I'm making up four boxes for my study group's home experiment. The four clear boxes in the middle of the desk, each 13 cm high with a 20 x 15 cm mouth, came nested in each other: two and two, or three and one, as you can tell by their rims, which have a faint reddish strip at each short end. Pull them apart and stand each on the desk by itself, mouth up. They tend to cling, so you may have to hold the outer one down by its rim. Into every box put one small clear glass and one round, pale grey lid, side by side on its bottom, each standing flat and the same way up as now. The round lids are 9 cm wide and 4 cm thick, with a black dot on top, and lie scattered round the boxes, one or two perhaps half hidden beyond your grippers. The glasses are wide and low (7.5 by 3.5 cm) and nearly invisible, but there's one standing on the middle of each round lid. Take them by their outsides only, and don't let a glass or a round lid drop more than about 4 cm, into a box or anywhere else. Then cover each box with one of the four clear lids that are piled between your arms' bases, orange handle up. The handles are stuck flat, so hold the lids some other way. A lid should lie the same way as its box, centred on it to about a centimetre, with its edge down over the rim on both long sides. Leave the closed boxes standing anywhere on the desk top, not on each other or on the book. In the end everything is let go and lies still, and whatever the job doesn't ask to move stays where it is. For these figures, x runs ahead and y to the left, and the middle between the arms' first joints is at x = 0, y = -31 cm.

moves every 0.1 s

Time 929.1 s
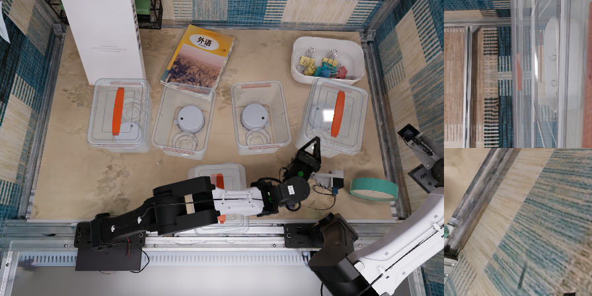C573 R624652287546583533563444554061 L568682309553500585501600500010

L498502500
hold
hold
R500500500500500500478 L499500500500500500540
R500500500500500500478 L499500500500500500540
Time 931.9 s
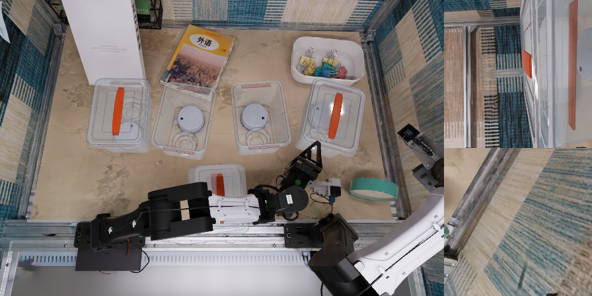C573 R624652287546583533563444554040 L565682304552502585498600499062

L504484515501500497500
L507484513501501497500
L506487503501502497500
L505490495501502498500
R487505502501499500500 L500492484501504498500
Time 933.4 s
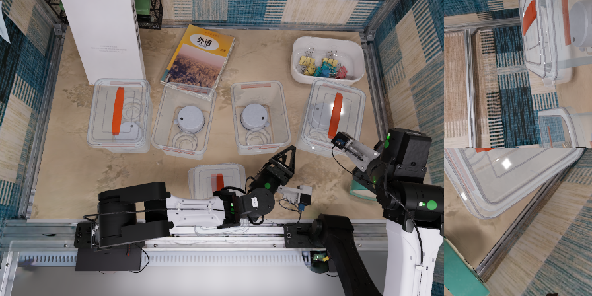C573 R594662293537580547549440564040 L546676299560507580491600497062

R478512495504504500500 L472482498499507501500
R472514496504500500500 L467487497499507503500
R475514493504501501500 L465484498498507502500
R479513492505503501500 L464484498498507502500
R478512492505502501500 L464489497497507504500
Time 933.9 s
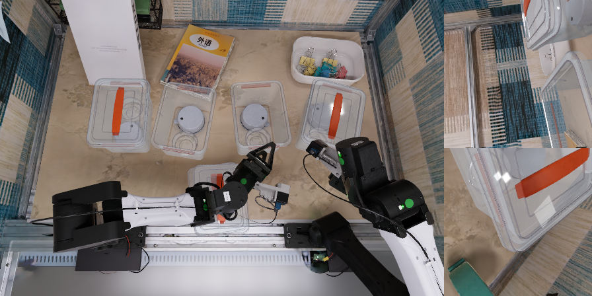C573 R579668293530579553542439567040 L531671299564511576487599496062

R480512491506502501500 L462491498497506505500
R482512491506502500500 L462492498496506505500
R483513491506502500500 L460494498496506506500
R491509494505504500500 L472498497497505505500
R492508494506504500500 L472499497496505505500
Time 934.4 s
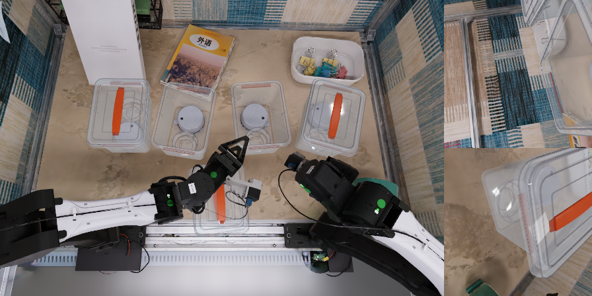C573 R569673289524577558538437568040 L515666301565516574484598493062

R490508493507502500500 L470501496495505507500
R484510490507498500500 L461500498495504507500
R490508493506501500500 L469498497496503505500
R491507493507501500500 L470500496495503506500
R489507492508500501500 L468505496494503507500
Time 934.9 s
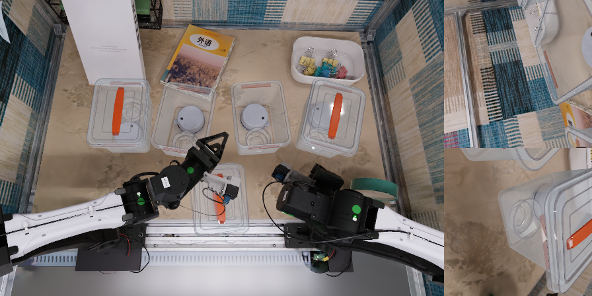C573 R560677286518575564534435568040 L501662302565522573479597489062

R484509489509497500500 L460504498493502508500
R490507492508500500500 L468503497494502506500
R489507491509499501500 L469503496493501506500
R487507488510497502500 L468505495492501507500
R482509484511494502500 L461501497492499506500
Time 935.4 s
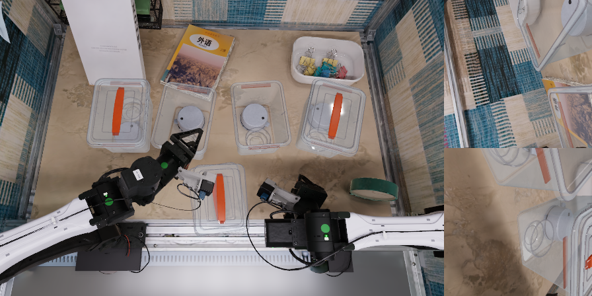C573 R550682279510572569527431568040 L485662303560530574474595482062

R488505490510497502500 L470496496494500503500
R487505488510497503500 L471493496494499502500
R483506484511495504500 L470491496493498502500
R477508477512491504500 L463487498493496502500
R483506484511494503500 L472486496495497501500
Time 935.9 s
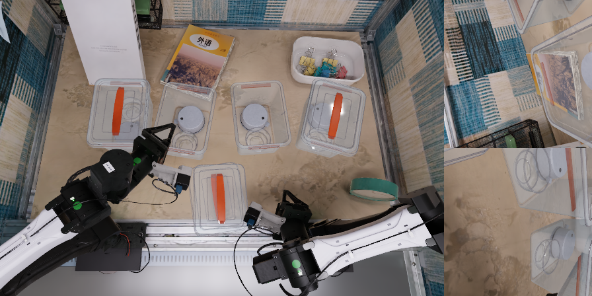C573 R541687270502566575518426564040 L470659304551537577474593473062

R482505483510494505500 L472488495494496500500
R481504480510493506500 L469491495493495501500
R476506474512490505500 L461490498492492500500
R480503480510493505500 L471489497495495499500
R477501479509492507500 L476489495495495499500
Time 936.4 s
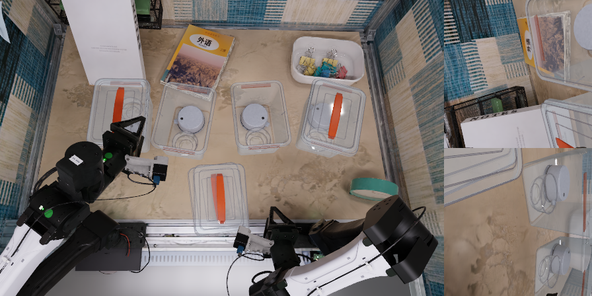C573 R534692260493558581511420558040 L454655306540542582479591464062

R474500475509491508500 L477490494495495499500
R470502469510488506500 L470487496495492499500
R476500477509490505500 L476487497497493498500
R473501479509489506500 L480487496497495498500
R470502480511487506500 L482488496497495498500
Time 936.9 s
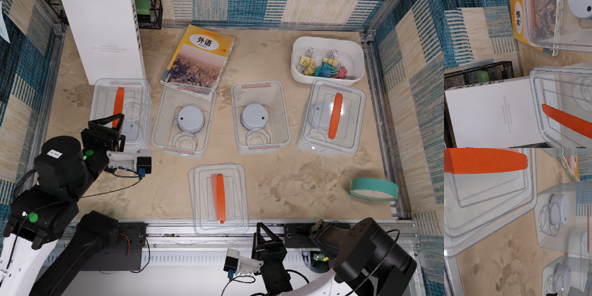C573 R525696250481551584508416553040 L443653306528547584486588455062

R466505476513484505500 L479486498498493498500
R464508480514483505500 L488488498499497499500
R466507486513483505500 L499493498
R469506491513484504500 L505496497500504499500
R473503493512486504500 L505495498501504500500
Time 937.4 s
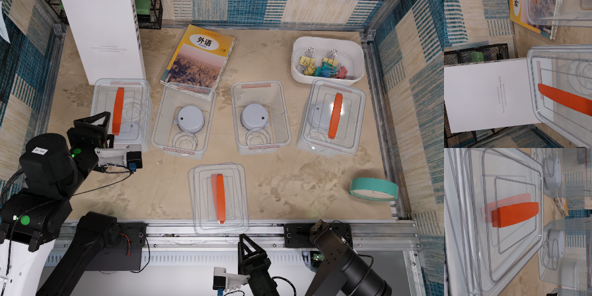C573 R514702243466540585503410544040 L437652306522549585490587452062

R479504497510489502500 L505493499501504500500
R484504500509492501500 L505493499501503500500
R488504503508493501500 L504493499501503500500
R492504505508494500500 L503495500
R494503506508495499500 L501498500
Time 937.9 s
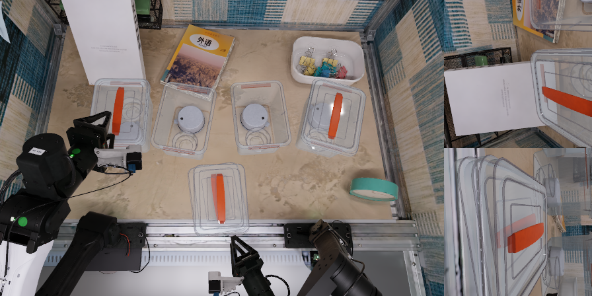C573 R509705242459537584502409541040 L438650305524548584489588453062

R495503505508495499500
R495504505509495499500
R497503505508496499500
R497500505508496499500
R498497504507497499500
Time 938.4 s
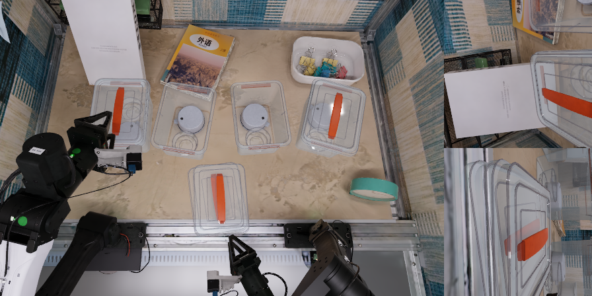C573 R508708243457535583501408539040 L439650305525548584489588453062

R499495504507497499500
R500495504507497499500
R500495504507497499500
R501496504506498498500
R501497503504499498500
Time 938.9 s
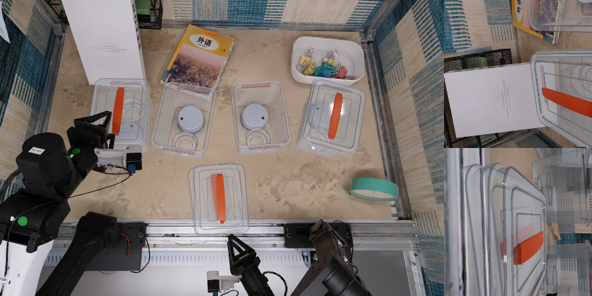C573 R508707243455532584501407536040 L438650305525548584489588453062

R501497502503499498500
R501498502
R501499501
hold
hold
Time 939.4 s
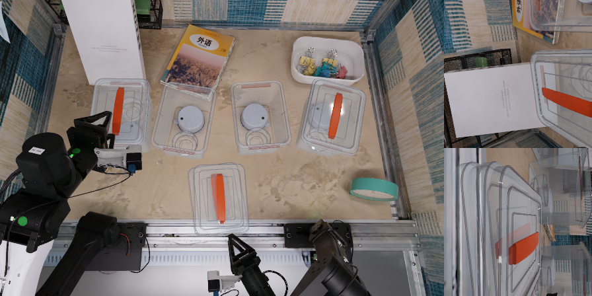C573 R508707244455530584499406533040 L438650305525548584489588453062

hold
hold
R501498490499497499500 L493500501500496500500
R501495481498494498500 L485500501500493500500
R501497489498497498500 L476500502500489500500
R499500497498501499500 L474500502500488500500
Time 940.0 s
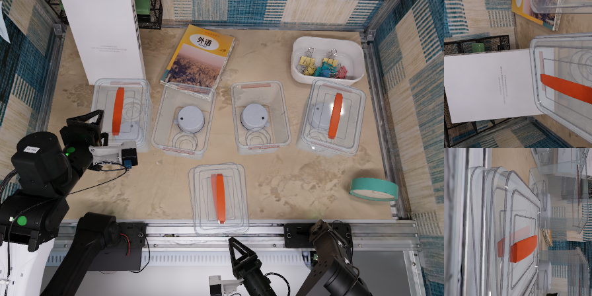C573 R508706241452530583495405531040 L433650306517548586493588452062

R499502506497505500500 L478499501501490499500
R499502507497505500500 L485499501501493499500
R499502504497504500500 L488499500501494500500
R499502500497502500500 L491499500501496500500
R499502498497502500500 L491499500501496500500
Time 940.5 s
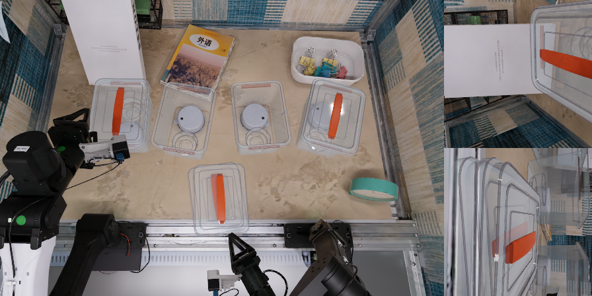C573 R508707244456530585496405531040 L426650307507548587498588452062

R499502497497501500500 L490499500501495500500
R499502497497501501500 L492499501501496500500
R499502497497501501500 L492500501501496500500
R499502497497501501500 L493500501501496500500
R499502498497501501500 L496499501
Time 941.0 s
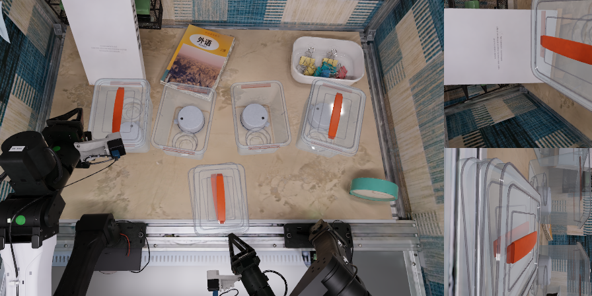C573 R508707244456530585496405532040 L423650307503548588501588452062

R500501498 L498499501
L498500501
L498500501
L498500501
L498499501
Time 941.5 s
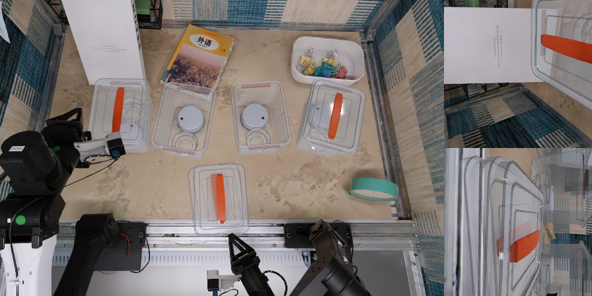C573 R508707244457532585496406533040 L423650307502548588501588452062

hold
hold
hold
hold
hold
